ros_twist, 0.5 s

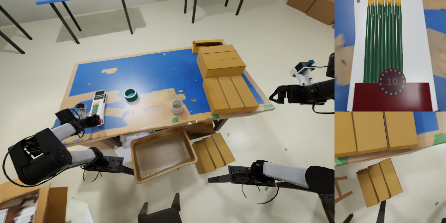R 270 -447 321, 47 -1 -88, 0 -100 1, 95. L 256 550 61, 66 15 -74, 24 -97 2, 73. Camera -71 -3 735, 52 8 -85, 8 -100 -5

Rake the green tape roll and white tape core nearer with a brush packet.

right_twist: {linear: {x: 0.000, y: 0.000, z: 0.000}, angular: {x: 0.00, y: 0.00, z: 0.00}}
right_gripper: {position: 0.095}
left_twist: {linear: {x: -0.006, y: -0.002, z: -0.040}, angular: {x: 0.00, y: 0.00, z: 0.00}}
left_gripper: {position: 0.052}
